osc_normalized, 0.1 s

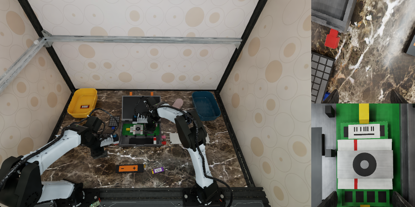R 377 -5 28, -1 45 -89, 100 0 -1, 70. L 213 205 76, 8 -23 -97, -94 -34 0, 62. Camera -129 -50 875, 65 -2 -76, -1 -100 2

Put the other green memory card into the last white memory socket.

[-0.123, -0.050, 0.031, 0.014, 0.004, 0.026, -0.50, 0.000, 0.000, 0.000, 0.000, 0.000, 0.000, -0.34]
